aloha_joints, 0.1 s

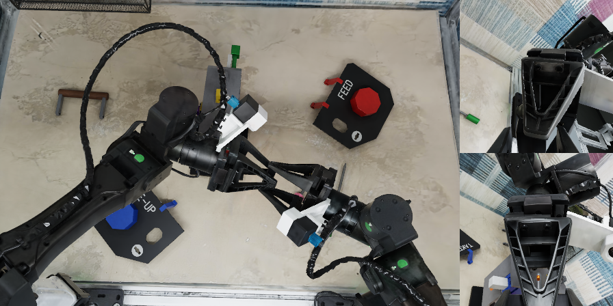R joints 27 43 30 12 -37 -45, 211 -80 306, 43 90 -3, 65 -29 70, 45. L joints -40 90 69 0 65 -23, 218 -72 304, -27 -95 -15, -72 10 68, 35. Camera 33 -11 1002, 30 0 -95, 3 -100 1
[-0.697, 1.573, 1.198, -0.007, 1.130, -0.407, 0.37, 0.470, 0.755, 0.520, 0.215, -0.649, -0.792, 0.48]

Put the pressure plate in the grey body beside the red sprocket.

[-0.697, 1.574, 1.196, -0.004, 1.130, -0.409, 0.00, 0.470, 0.754, 0.520, 0.216, -0.650, -0.792, 0.00]
